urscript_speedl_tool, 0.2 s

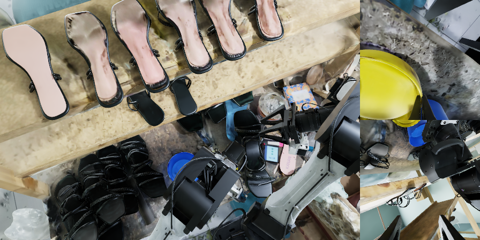R 237 745 284, -85 52 4, -29 -42 -86, 52. L 110 998 172, -2 100 -1, -56 -2 -83, 3. Camera 1056, 0 92 38, 100 0 0

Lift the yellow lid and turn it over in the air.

speedl(in_tool([0.000, 0.000, 0.000, 0.00, 0.00, 0.00]), a=5) # right
rq_move(118) # right
speedl(in_tool([0.001, -0.006, -0.011, 0.01, 0.00, 0.00]), a=5) # left
rq_move(255) # left
